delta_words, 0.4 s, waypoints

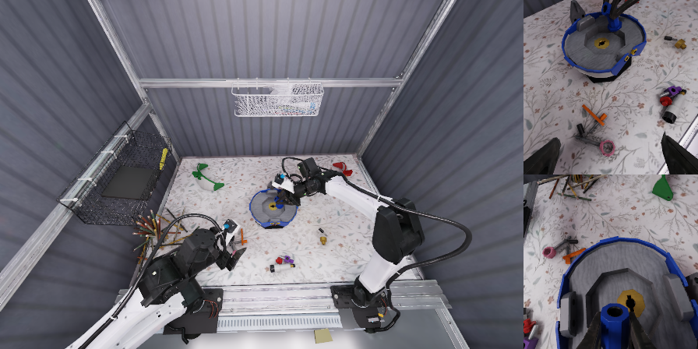R 68 647 395, -77 64 -1, 12 16 98, 23. L -101 614 210, 53 63 57, 73 0 -68, 90. Camera 792, -1 77 64, 100 1 0

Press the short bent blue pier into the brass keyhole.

R left 20 up 1 away 12 tipaway 9 ccw 8 tipleft 9 close 14 L right 0 tipaway 0 open 1
